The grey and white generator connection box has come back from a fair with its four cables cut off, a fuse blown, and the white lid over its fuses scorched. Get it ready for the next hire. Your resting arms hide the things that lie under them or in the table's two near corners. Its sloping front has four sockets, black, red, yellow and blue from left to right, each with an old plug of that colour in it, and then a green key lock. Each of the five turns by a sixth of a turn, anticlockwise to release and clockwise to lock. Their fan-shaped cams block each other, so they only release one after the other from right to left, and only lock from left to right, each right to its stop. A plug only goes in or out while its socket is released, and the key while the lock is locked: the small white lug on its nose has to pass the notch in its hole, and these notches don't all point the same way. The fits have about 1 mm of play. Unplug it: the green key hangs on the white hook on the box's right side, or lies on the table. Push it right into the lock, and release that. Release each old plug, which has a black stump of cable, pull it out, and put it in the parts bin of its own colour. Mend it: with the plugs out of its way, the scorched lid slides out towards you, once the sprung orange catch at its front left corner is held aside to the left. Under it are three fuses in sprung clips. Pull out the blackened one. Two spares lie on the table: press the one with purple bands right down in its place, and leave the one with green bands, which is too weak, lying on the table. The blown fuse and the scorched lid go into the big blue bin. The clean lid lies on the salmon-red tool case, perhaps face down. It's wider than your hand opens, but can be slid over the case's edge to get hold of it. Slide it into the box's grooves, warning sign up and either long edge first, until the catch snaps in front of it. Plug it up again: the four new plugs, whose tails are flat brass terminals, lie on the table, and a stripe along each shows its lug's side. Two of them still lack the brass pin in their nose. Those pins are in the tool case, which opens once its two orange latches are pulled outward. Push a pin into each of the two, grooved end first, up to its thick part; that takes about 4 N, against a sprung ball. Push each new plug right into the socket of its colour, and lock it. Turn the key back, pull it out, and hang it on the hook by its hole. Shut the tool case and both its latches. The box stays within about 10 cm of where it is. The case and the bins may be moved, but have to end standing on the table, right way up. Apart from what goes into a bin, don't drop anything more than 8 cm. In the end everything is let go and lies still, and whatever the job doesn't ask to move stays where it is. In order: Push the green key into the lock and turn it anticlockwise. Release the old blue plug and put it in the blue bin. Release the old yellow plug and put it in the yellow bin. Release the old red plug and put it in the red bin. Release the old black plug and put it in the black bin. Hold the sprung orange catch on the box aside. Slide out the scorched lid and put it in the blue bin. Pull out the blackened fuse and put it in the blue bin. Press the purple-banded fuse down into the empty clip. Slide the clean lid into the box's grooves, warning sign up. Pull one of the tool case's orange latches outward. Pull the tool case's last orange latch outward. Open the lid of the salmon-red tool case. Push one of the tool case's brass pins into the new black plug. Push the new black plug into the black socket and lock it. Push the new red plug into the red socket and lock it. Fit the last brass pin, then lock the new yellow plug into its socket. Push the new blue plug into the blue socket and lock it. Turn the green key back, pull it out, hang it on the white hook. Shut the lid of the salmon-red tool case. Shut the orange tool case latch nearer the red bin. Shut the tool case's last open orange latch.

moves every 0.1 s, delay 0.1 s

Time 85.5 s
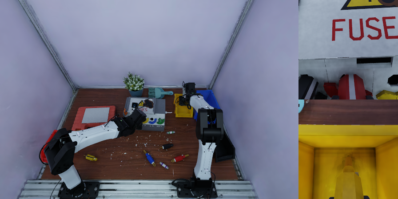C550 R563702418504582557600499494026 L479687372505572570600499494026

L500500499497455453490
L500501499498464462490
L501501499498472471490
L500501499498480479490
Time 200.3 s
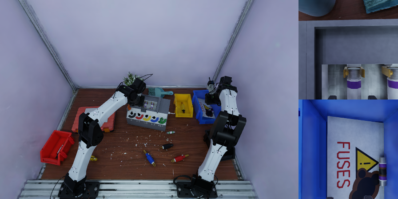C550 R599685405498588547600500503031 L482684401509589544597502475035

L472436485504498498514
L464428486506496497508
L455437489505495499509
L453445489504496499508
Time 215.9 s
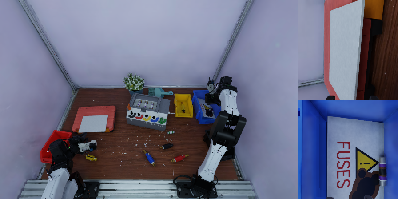C550 R599685405498588547600500503031 L406697349518542589505590456035

L505500499505505504500
L504498500505504502500
L504500500503504501500
L504502499502504500500
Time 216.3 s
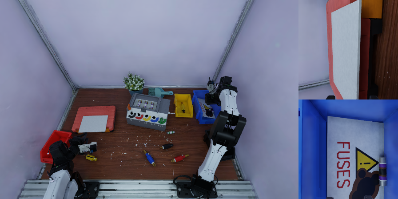C550 R599685405498588547600500503031 L406696349518540590501591460035

L504502499502503499500
L504503499
L503501499
hold
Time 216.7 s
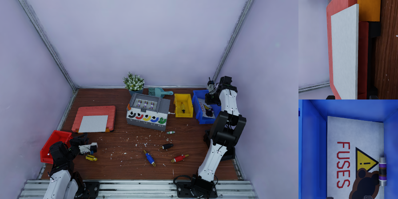C550 R599685405498588547600500503031 L407697348521538590500592461035

hold
hold
hold
hold
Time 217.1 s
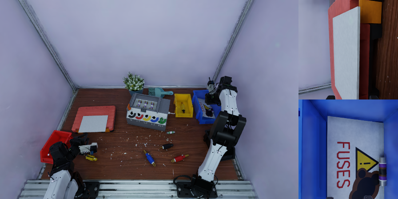C550 R599685405498588547600500503031 L407697348522537590500592462035

L500502503
L500503505
L500504508
L500503509
L499502510501498501500
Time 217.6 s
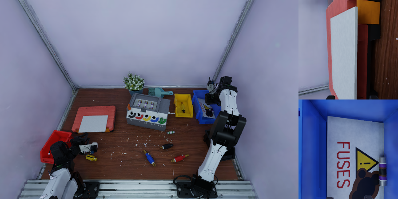C550 R599685405498588547600500503031 L408698349523539589500592460035

L498500511502498502500
L497500511502497501500
L497500511502497501500
L497499511503497501500
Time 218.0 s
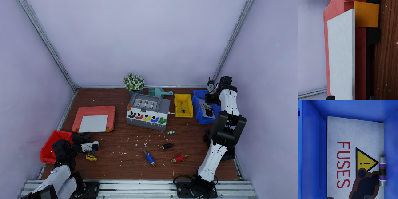C550 R599685405498588547600500503031 L409700352524539589499592460035

L497499511503497501500
L497499511503497501500
L497497510502497501500
L497497510503497501500
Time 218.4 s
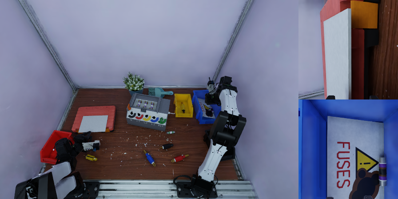C550 R599685405498588547600500503031 L409702354524540589500591459035

L497497511503497501500
L498499512502497501500
L498498512502497501500
L497495513503497501500
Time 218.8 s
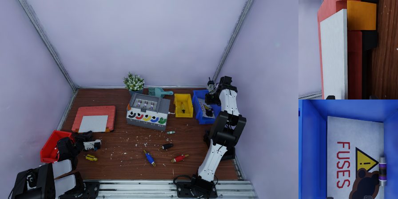C550 R599685405498588547600500503031 L410704356524540588499591459035

L496495514503497501500
L497495515503497501500
L497494516504497501500
L496492514504497501500
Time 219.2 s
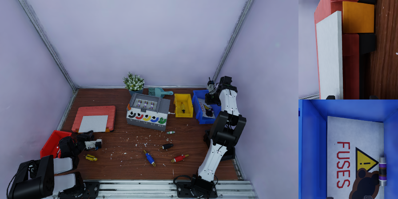C550 R599685405498588547600500503031 L410706357524541588499591458035

L495490512504497501500
L495489510504497501484
L496491509503497501484
L496492508502497501491
